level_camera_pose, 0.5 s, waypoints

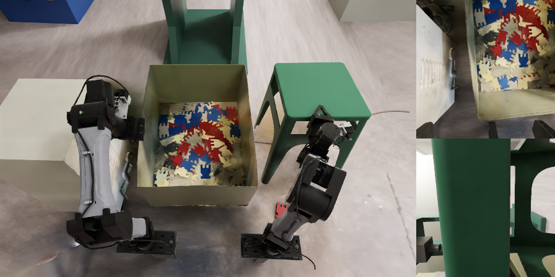R 407 717 586, 28 3 96, 0 100 -4, 25. L -269 635 443, 2 89 45, 100 0 -4, 92. Camera 1232, -2 84 55, 100 2 0
R602679397528503596500600496025 L433659361502589545600500496092

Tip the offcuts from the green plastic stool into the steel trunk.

R601685395528484595507599514000
